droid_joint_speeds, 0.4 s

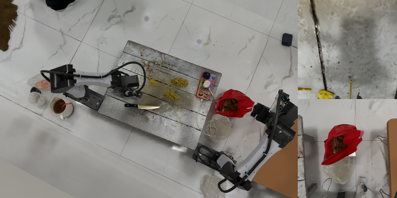R joints -12 78 100 -85 -6 -11, 275 -439 305, 46 2 -89, 2 -100 -2, 92. L joints -56 82 44 -48 0 32, 131 211 33, 5 -6 -100, -100 -5 -5, 15. Camera -85 -43 1428, 16 8 -98, 44 -90 0

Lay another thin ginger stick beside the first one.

[0.00, 0.00, 0.00, 0.00, 0.00, 0.00, 0.00, 0.00, 0.00, 0.00, 0.00, 0.00, 0.00, 0.83]
